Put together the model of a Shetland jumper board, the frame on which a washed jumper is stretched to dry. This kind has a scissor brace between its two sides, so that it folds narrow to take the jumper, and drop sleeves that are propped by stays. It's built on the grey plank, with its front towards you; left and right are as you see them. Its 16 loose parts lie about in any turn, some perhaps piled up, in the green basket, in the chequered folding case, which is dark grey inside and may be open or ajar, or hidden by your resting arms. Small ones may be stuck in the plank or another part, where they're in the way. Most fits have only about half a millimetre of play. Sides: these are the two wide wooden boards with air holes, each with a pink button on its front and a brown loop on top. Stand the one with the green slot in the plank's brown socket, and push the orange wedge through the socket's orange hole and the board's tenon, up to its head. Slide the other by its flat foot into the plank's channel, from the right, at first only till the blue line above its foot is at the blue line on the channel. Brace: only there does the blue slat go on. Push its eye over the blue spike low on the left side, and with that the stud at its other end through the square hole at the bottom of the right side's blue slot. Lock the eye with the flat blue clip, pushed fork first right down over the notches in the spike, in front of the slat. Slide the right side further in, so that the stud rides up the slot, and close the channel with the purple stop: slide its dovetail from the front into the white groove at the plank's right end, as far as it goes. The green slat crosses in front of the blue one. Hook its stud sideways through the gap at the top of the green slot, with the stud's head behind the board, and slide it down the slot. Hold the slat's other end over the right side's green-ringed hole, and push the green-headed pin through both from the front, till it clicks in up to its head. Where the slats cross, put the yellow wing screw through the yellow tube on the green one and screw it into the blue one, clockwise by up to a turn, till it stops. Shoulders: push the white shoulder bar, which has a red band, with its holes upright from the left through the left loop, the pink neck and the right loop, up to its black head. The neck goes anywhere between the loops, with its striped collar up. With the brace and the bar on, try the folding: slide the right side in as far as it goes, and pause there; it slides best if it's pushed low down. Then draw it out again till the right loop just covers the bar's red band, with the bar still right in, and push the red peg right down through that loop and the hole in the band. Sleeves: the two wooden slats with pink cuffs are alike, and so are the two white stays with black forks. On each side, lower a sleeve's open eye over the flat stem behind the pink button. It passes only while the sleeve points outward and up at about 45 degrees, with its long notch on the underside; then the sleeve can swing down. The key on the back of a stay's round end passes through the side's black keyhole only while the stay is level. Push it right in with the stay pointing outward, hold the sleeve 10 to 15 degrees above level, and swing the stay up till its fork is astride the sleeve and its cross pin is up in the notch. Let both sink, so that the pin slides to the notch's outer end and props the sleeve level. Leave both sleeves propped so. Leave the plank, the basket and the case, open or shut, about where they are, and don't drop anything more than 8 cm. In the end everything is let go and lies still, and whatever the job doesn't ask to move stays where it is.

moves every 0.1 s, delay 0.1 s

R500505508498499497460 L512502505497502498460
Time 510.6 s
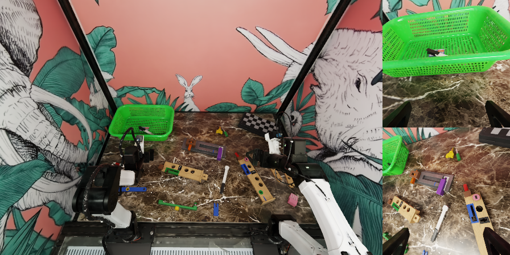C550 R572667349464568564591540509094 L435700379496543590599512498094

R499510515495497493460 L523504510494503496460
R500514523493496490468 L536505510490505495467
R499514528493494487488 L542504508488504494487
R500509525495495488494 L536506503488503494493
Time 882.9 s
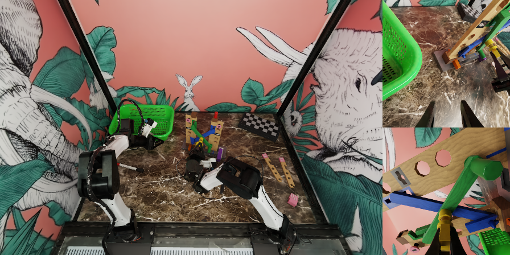C550 R512686379528499596458590513010 L461686379575554538564457436032

R500500503
R499500502
hold
hold
hold
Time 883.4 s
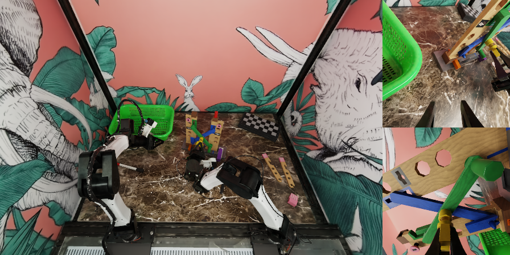C550 R512686380528499596458590513010 L461686379575554538564457436032

hold
R500500500500500501500
R500500500500500501540
R500500500500500501540
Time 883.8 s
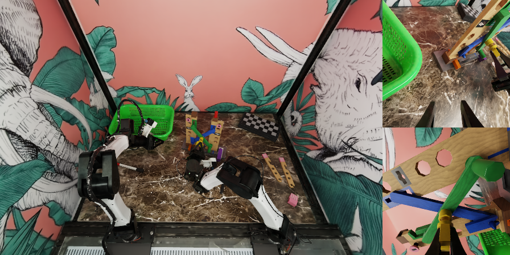C550 R512686380527499596459590513018 L461686379575554538564457436032

R501501499500501501526
R503502498
R504502498
R504502498
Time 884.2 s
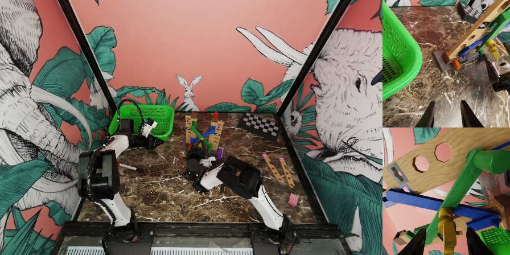C550 R511686380526499597458590512051 L461686379575554538564457436032

R504502498
R503502498
R502502498493502477500
R501501498487502456500
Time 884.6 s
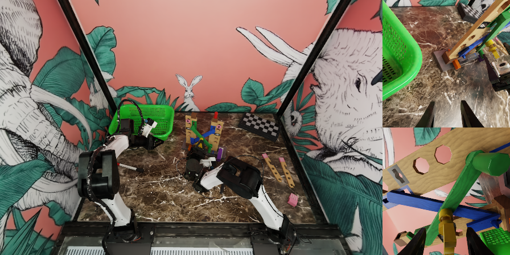C550 R512686380527499596459590512051 L461686379575554538564457436032

R501501498482502437500
R501501499480502428500
R501500499478502423500
R500500499478502421500
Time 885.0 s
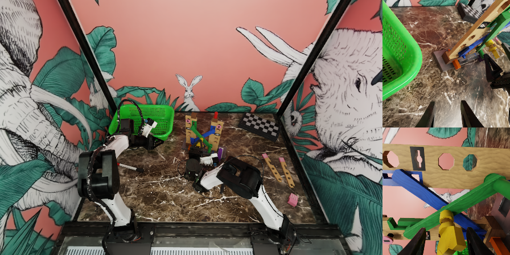C550 R512686380528499596510599498051 L461686379575554538564457436032

R500500498478502420500
R500500498478502419500
R501500498478502419500
R501501498478502420500
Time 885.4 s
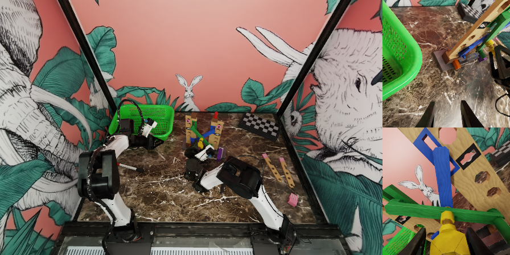C550 R512686380529498596574564479051 L461686379575554538564457436032

R501501498478502420500
R500501498478502420500
R500501498478502420500
R500501498478502420500
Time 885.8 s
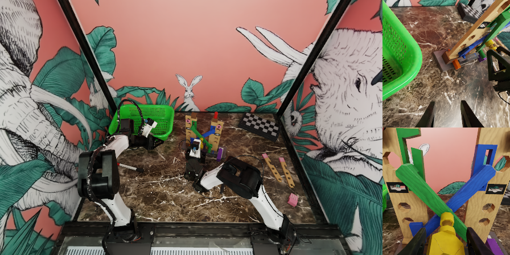C550 R512686380529497596595490471051 L461686379575554538564457436032

R500501498478502420500
R500501497478501420500
R500502497484501442500
R500502497490500464500
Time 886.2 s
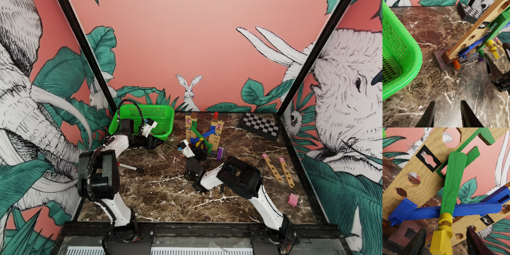C550 R513686380528496596561423479051 L461686379575554538564457436032

R500501498495500482494
R500501498498499491494
R500500498499499496488
R500500497500499498488
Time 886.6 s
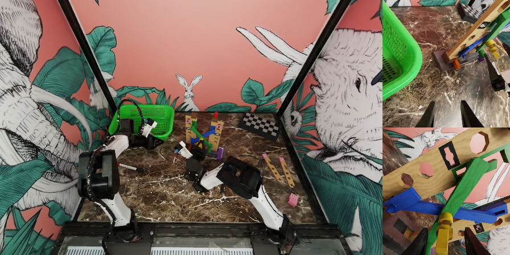C550 R513686380528496596542410485044 L461686379575554538564457436032

R500500498500499500488
R500498498501499501488
R499497499501500502488
R499497499501500502488
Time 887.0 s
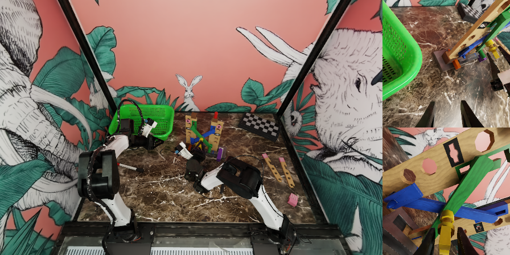C550 R513687380528497596539409486025 L461686379575554538564457436032

R498497499501500502488
R498498499501499502489
R498497499501500502494
R499498499501500502494
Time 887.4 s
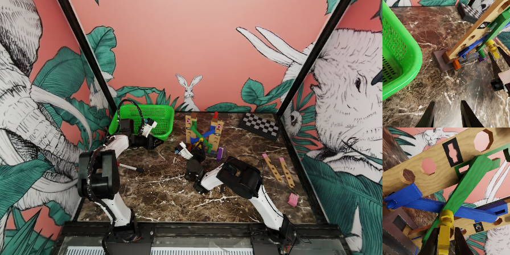C550 R513687380528497596539409485021 L461686379575554538564457436032

R499498500507499523494
R499497501513498545504
R499498501518498563500
R500498502520498572500
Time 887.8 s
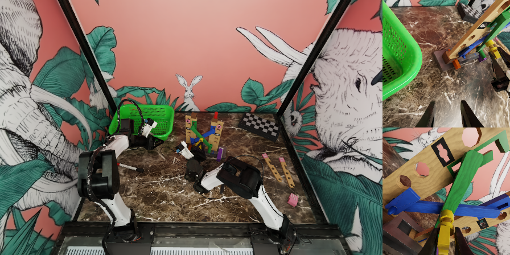C550 R513687379528497596557420480021 L461686379575554538564457436032

R500498502522497577500
R500498503522497579500
R500498503522497580500
R500499503522498580500
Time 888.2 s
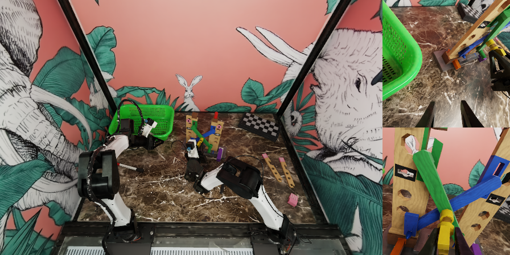C550 R513687379528497596595492471021 L461686379575554538564457436032

R501499503522498580500
R501499504522498580500
R501500504521498579500
R501500504521498579500
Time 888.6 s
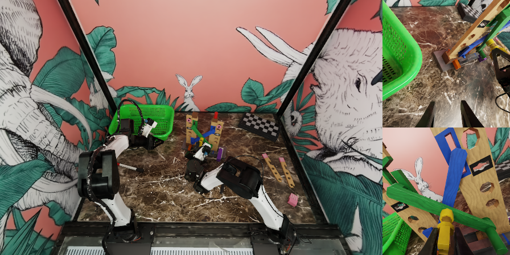C550 R513686379528498596579558478021 L461686379575554538564457436032

R501501504521498578500
R502501504520498578500
R502501504520498577500
R502502504520498577500
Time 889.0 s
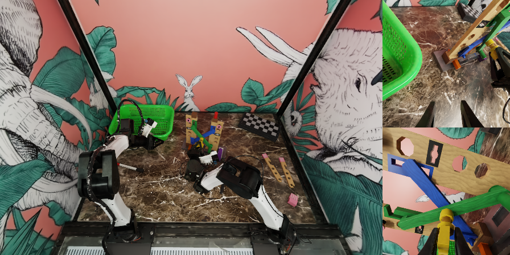C550 R512686380527498596505600500021 L461686379575554538564457436032

R502502505514499555500
R502502505508500533500
R502502505503500515500
R502502505501501506500
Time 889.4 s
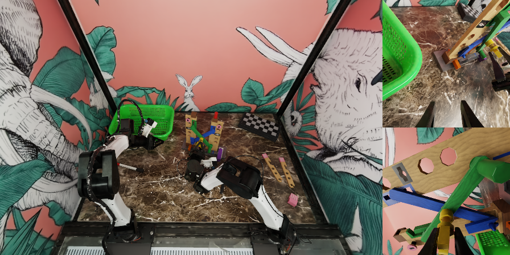C550 R512686380527498596462592512021 L461686379575554538564457436032

R501502505
R502502505
R501502504
R500503503
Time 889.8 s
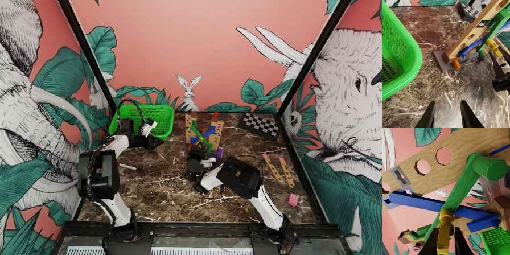C550 R512686380527499596457589513021 L461686379575554538564457436032

R500503502
R500503502
R500503501
R500502501
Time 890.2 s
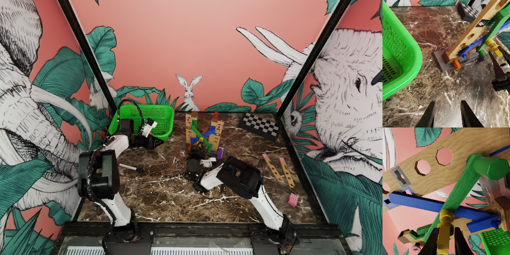C550 R512686380528499596458590513021 L461686379575554538564457436032

R500502501
R500502501
R499502501
R499502501
R500502501
R499502501
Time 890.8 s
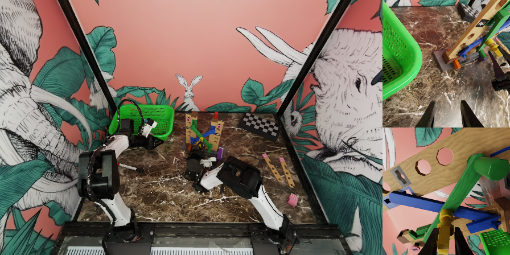C550 R512686380528499596458590513021 L461686379575554538564457436032

R499502500
R499502500
R499502500
R500501500
R500499501
R500499501500500500531
R500500500500500500531
R501499500500501501519
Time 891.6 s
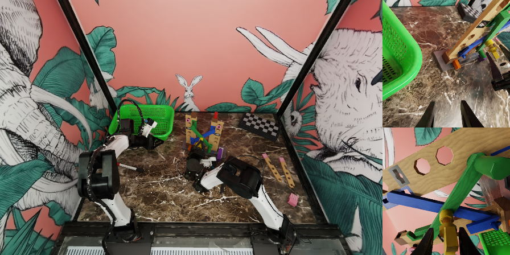C550 R512686381527499596459590512041 L461686379575554538564457436032

R501499498
R502499498
R502499497
R502499497495502480500
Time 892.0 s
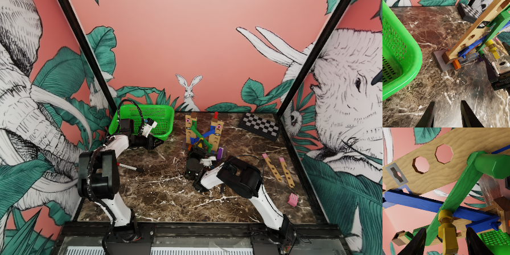C550 R512686381526499597460591512050 L461686379575554538564457436032

R502499497489503459500
R502499497484503440500
R502500497481504430500
R502500497479504425500
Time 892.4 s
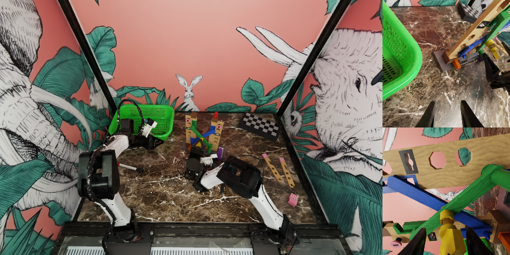C550 R512686381527499596495600503050 L461686379575554538564457436032

R502500497479504423500
R502500497478503422500
R501500496478503421500
R501501496478503421500
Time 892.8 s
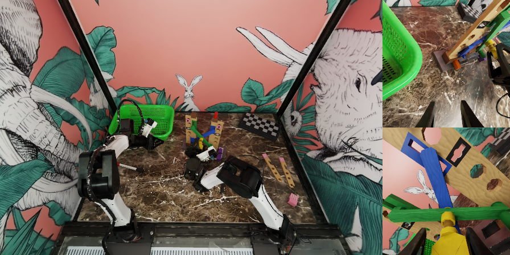C550 R512686381528498596562577483050 L461686379575554538564457436032

R501500496478503420500
R501500495478503420500
R501501495478503420500
R500501495478503421500
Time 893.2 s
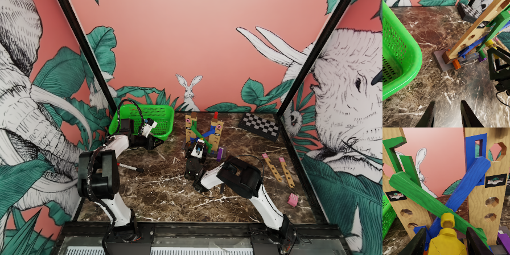C550 R512686381528497596596509472050 L461686379575554538564457436032

R500501494478502421500
R500501494478502421500
R500501493478502421500
R500500493485501443500
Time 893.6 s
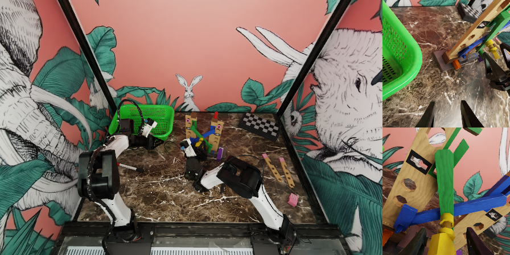C550 R513686381527497596566428479050 L461686379575554538564457436032

R500499494491501465500
R500499494496500483494
R500499494498500493494
R500499494500500498488
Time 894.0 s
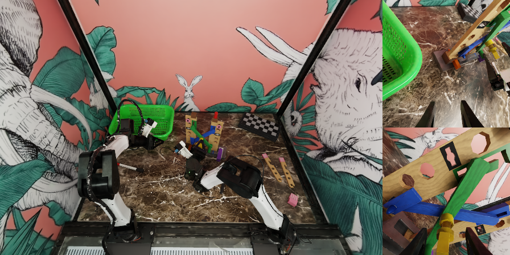C550 R513686381527497596542410485047 L461686379575554538564457436032

R500499494500500500488
R501499494501500501488
R501498496501500502488
R501497498501501502488
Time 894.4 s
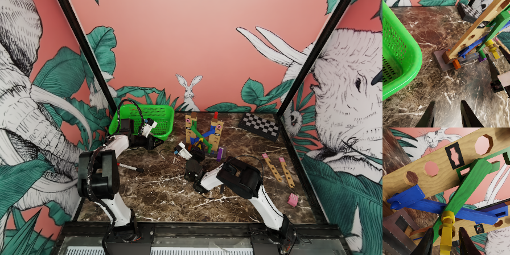C550 R512687379526497596539409486029 L461686379575554538564457436032

R501497500501501502488
R501497500500500501488
R500499501500500500490
R499501501499500499491
